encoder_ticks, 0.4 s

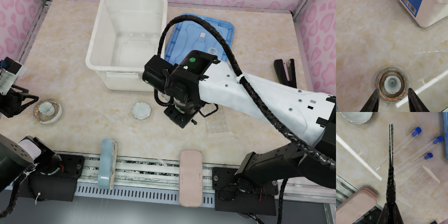R joints 59 84 69 -73 9 5, 154 -104 134, 15 -5 -99, 79 -60 15, 8. L joints 55 59 43 -69 40 81, 178 370 129, 55 -31 -78, -48 -88 1, 41. Camera -99 -71 704, 41 3 -91, 8 -100 0
2721,3006,2836,1218,2151,2110,8,2678,2722,2538,1265,2499,2972,41

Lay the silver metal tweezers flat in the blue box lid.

2495,3051,2806,1376,2179,2176,0,2678,2718,2551,1259,2504,2964,40
